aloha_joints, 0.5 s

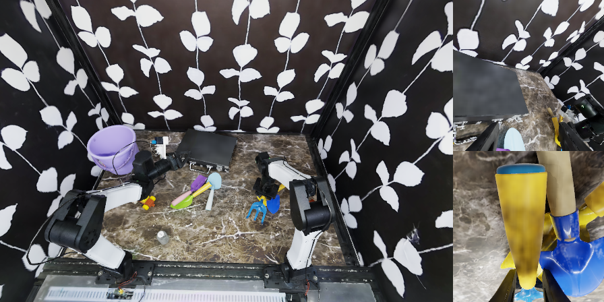R joints 14 106 70 -54 1 39, 314 -232 30, -1 -2 -100, -43 -90 3, 29. L joints -13 92 42 41 32 -37, 419 123 201, 71 -70 -12, -47 -59 65, 64. Camera -124 -55 875, 64 0 -77, 2 -100 2
[-0.226, 1.600, 0.737, 0.719, 0.553, -0.639, 0.69, 0.240, 1.843, 1.213, -0.951, 0.025, 0.677, 0.31]

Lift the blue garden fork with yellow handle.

[-0.052, 1.774, 0.965, 1.242, 1.277, -1.081, 0.64, 0.242, 1.846, 1.186, -0.923, 0.002, 0.661, 0.20]
